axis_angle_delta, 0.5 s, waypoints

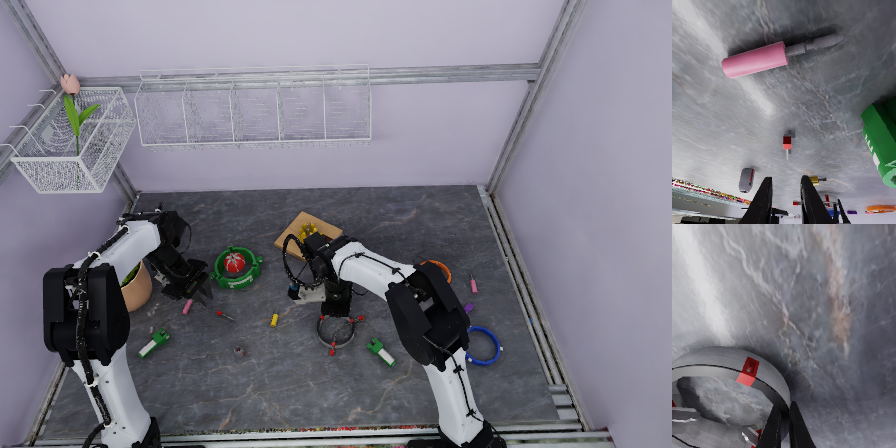R 319 -70 22, -1 -1 -100, 99 -15 -1, 7. L 337 250 62, -18 -34 -92, 90 -45 -1, 22. Camera -106 -60 888, 63 -1 -78, -2 -100 -1

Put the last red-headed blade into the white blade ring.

right position: 0.0 0.0 0.0; gripper: 0.0
left position: -0.4 -1.4 -3.9; rotation: -0.05 -0.52 0.85 1.4
